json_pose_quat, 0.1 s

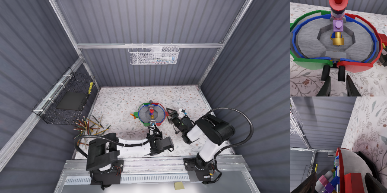R 347 -132 100, 86 50 -8, -2 -13 -99, 80. L 216 -8 99, 88 -3 -48, 3 -99 12, 23. Camera -59 56 792, 64 -1 -77, -2 -100 -1
{"right": {"position": [0.347, -0.132, 0.100], "rotation": [0.569, -0.654, 0.334, -0.370], "gripper": 0.080}, "left": {"position": [0.216, -0.008, 0.099], "rotation": [0.045, 0.858, 0.043, 0.509], "gripper": 0.023}}

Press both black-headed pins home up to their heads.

{"right": {"position": [0.344, -0.137, 0.105], "rotation": [0.574, -0.646, 0.331, -0.379]}, "left": {"position": [0.205, -0.005, 0.092], "rotation": [0.019, 0.864, 0.009, 0.503], "gripper": 0.022}}
